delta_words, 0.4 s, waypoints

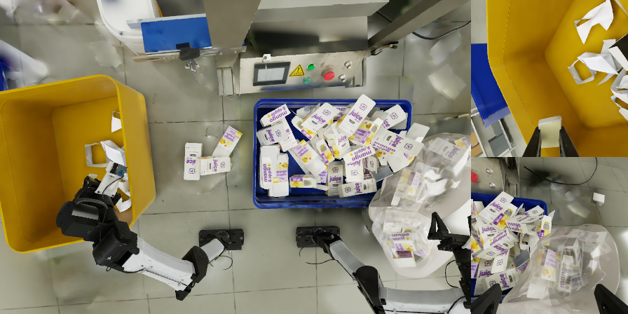R 681 648 -255, 17 64 75, 98 -20 -6, 95. L -371 711 -144, -54 70 46, 55 71 -43, 19. Camera 1063, 6 99 -11, 100 -6 0

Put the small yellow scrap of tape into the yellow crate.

R right 0 tipaway 0 L left 20 down 4 near 3 tipleft 1 close 3
